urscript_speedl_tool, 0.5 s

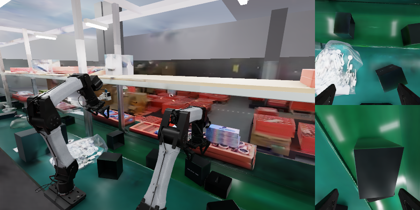R 205 460 756, 5 100 6, 80 -7 59, 94. L -325 279 894, 23 89 41, 86 2 -52, 95. Camera 593, 0 24 97, 100 0 0

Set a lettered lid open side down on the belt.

speedl(in_tool([0.003, 0.000, 0.001, 0.00, 0.00, -0.01]), a=5) # right
rq_move(0) # right
speedl(in_tool([0.000, 0.000, 0.000, 0.00, 0.00, 0.00]), a=5) # left
rq_move(0) # left
